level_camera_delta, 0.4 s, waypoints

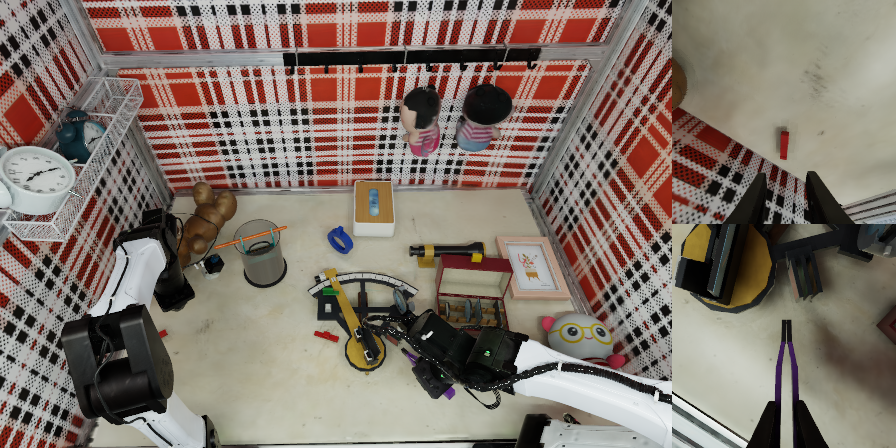R 170 794 283, -18 94 30, 80 -4 60, 15. L -364 770 423, -19 98 5, 60 16 -78, 26. Camera 898, -1 77 64, 100 1 0

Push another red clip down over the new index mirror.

R458501500511507513485 L448564491474503510501
